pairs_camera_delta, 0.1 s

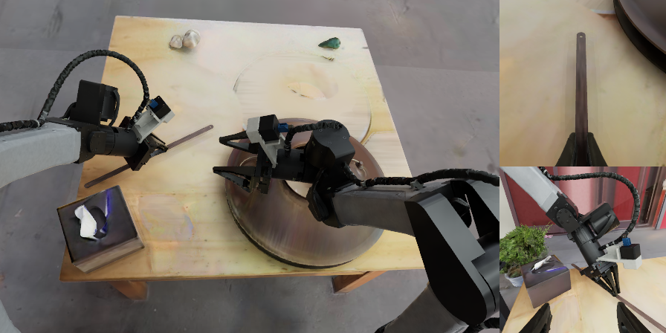R -48 -20 614, -99 -14 2, 13 -85 51, 60. L -197 -44 771, 52 4 85, 60 70 -39, 11. Camera 704, 9 -50 -86

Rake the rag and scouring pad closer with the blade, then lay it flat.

R: position x=+0 y=+0 z=+0 grip=-1 | L: position x=-2 y=-17 z=-69 rotation rx=+3.9 ry=+12.1 rz=+10.0 grip=-3
